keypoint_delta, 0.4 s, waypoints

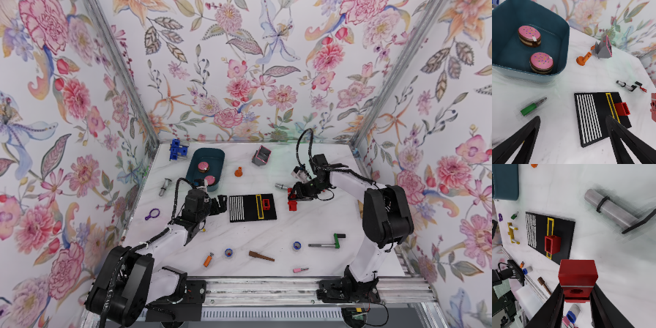R 212 798 463, -56 83 4, 81 53 22, 32. L -121 782 443, 31 57 76, 91 -41 -6, 94. Camera 882, 1 77 63, 100 -1 0

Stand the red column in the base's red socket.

R490494505487477515427444514 L537498509548467454589529461
